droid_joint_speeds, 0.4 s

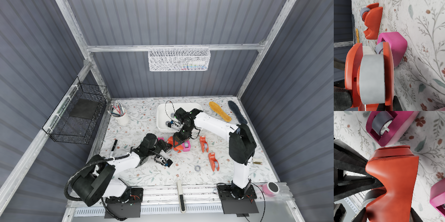R joints 41 112 92 -66 -27 2, 243 6 123, -26 39 -88, 58 -67 -46, 46. L joints -36 77 25 18 23 104, 243 49 92, 37 -76 -53, -26 46 -85, 9. Camera -121 66 886, 63 0 -77, -2 -100 -1

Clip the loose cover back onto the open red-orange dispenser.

[0.01, 0.02, -0.02, 0.05, 0.00, 0.01, 0.99, 0.00, -0.02, 0.05, -0.07, 0.00, 0.00, 1.00]
